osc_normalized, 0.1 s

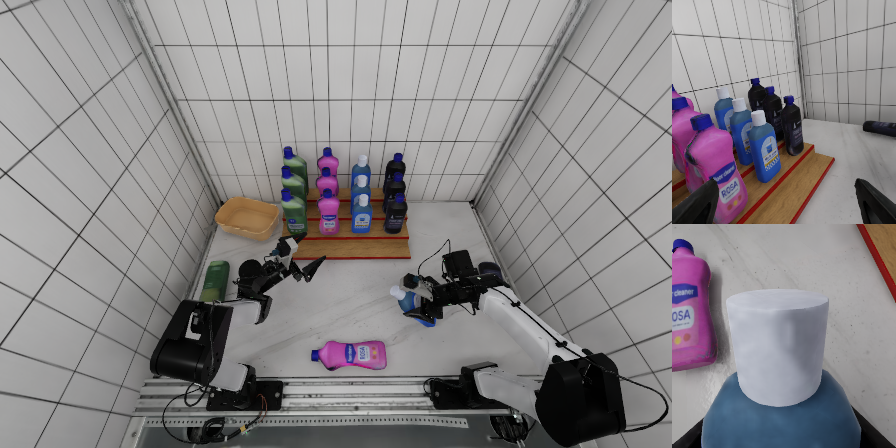R 217 -160 129, 16 67 -73, 98 -22 1, 71. L 335 125 241, 59 -79 16, -78 -61 -12, 91. Camera -120 54 889, 64 0 -76, 0 -100 -1

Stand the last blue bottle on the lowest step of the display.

[0.000, 0.079, 0.030, 0.091, 0.000, 0.024, -0.22, -0.075, -0.037, -0.002, 0.004, -0.002, -0.113, -1.00]
